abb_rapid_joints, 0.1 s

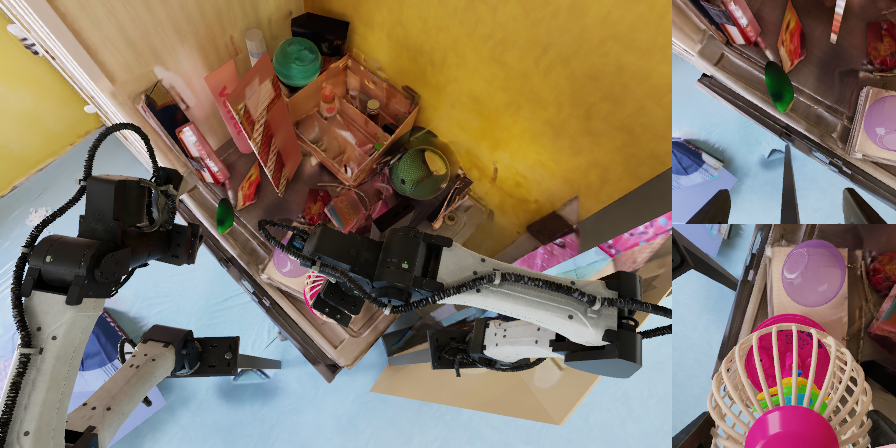R joints 71 84 82 -68 3 9, 111 -8 206, 16 31 -94, 88 -47 -1, 93. L joints -11 53 62 -71 2 3, 204 265 221, 47 -12 -87, -26 -97 -1, 67. Camera -35 -1 849, 36 -1 -93, -3 -100 0
T_ROB_R: MoveAbsJ [71.4,84.0,81.6,-67.6,3.2,9.1], vmax, fine, tool0;
T_ROB_R: g_MoveTo 93.1;
T_ROB_L: MoveAbsJ [-11.1,52.6,62.4,-70.7,1.6,3.5], vmax, fine, tool0;
T_ROB_L: g_MoveTo 66.8;

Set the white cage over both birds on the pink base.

T_ROB_R: MoveAbsJ [71.0,85.8,82.0,-67.3,3.4,8.1], vmax, fine, tool0;
T_ROB_R: g_MoveTo 90.5;
T_ROB_L: g_MoveTo 67.9;
